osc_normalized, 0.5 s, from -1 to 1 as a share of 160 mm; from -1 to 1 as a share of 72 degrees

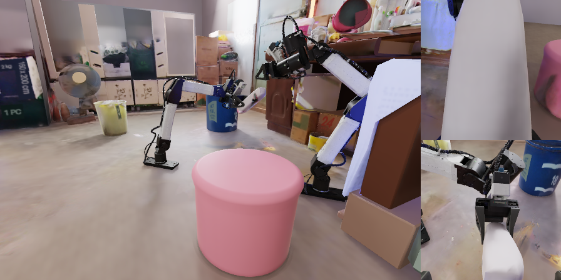R 101 -123 480, 55 76 -35, 81 -58 2, 94. L 183 -29 338, -58 -81 -10, -81 58 6, 54. Camera -900 -239 512, 88 34 -32, 36 -93 0

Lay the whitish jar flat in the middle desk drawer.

[0.002, -0.002, 0.004, 0.000, 0.001, -0.003, -1.00, 0.000, 0.000, 0.005, 0.000, 0.000, 0.000, 0.71]
